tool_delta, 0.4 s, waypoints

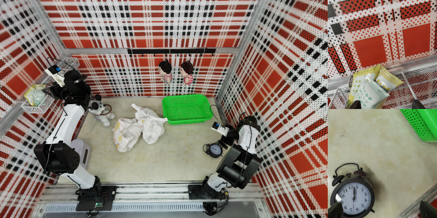R 348 748 405, -31 87 39, 53 -18 83, 92. L -558 437 506, -99 0 13, 12 18 98, 64. Camera 887, 0 77 64, 100 0 0

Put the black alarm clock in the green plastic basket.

R470475488524486486500 L500497503503499505499
